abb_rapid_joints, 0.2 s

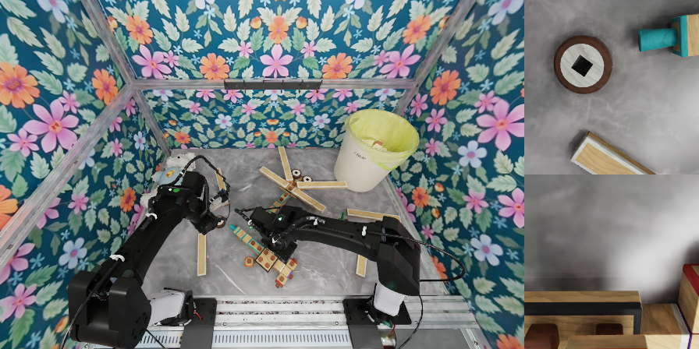R joints 61 108 82 -61 0 101, 173 7 80, 0 3 -100, -64 -77 -2, 30. L joints -8 78 60 -59 7 38, 265 251 135, 20 -14 -97, -72 -69 -5, 58. Camera -46 62 799, 62 0 -78, 0 -100 0
T_ROB_R: MoveAbsJ [61.2,107.6,82.3,-61.5,-0.3,100.9], vmax, fine, tool0;
T_ROB_R: g_MoveTo 30.2;
T_ROB_L: MoveAbsJ [-7.6,77.7,60.2,-59.3,7.2,37.9], vmax, fine, tool0;
T_ROB_L: g_MoveTo 58.5;

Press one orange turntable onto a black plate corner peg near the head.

T_ROB_R: MoveAbsJ [61.1,108.2,81.8,-61.1,-0.1,100.9], vmax, fine, tool0;
T_ROB_R: g_MoveTo 0.0;
T_ROB_L: g_MoveTo 59.5;
